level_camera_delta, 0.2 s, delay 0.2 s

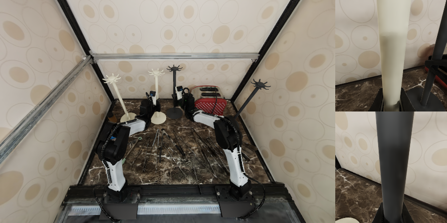R 55 596 656, -47 14 87, 88 1 47, 19. L -70 586 598, 29 13 95, 96 0 -29, 19. Camera 795, 1 77 64, 100 -1 0

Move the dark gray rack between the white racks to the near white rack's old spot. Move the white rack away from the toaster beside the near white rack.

R501454498511500506481 L499460502512499496481
